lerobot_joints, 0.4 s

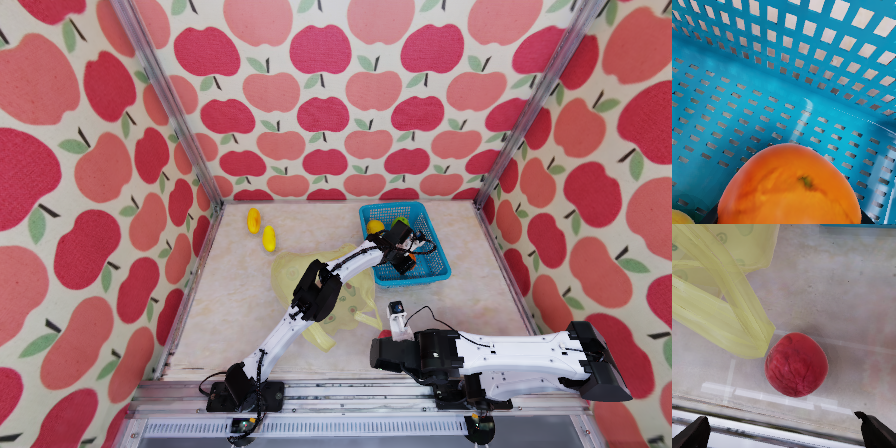R joints 82 70 49 -57 26 70, 104 -92 127, 46 11 -88, 17 -99 -4, 93. L joints -47 153 136 -37 9 10, 418 -193 38, 26 -54 -80, -88 -48 3, 66. Camera -115 58 891, 64 0 -77, -1 -100 -1
{"right_j1.pos": 82.4, "right_j2.pos": 69.6, "right_j3.pos": 48.7, "right_j4.pos": -57.4, "right_j5.pos": 26.4, "right_j6.pos": 70.4, "right_grip.pos": 99, "left_j1.pos": -47.5, "left_j2.pos": 153.2, "left_j3.pos": 136.2, "left_j4.pos": -37.1, "left_j5.pos": 9.2, "left_j6.pos": 10.0, "left_grip.pos": 71}

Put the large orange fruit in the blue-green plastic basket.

{"right_j1.pos": 81.7, "right_j2.pos": 70.4, "right_j3.pos": 48.1, "right_j4.pos": -58.3, "right_j5.pos": 28.3, "right_j6.pos": 70.7, "right_grip.pos": 100, "left_j1.pos": -48.1, "left_j2.pos": 155.9, "left_j3.pos": 139.1, "left_j4.pos": -33.1, "left_j5.pos": 9.4, "left_j6.pos": 10.5, "left_grip.pos": 27}
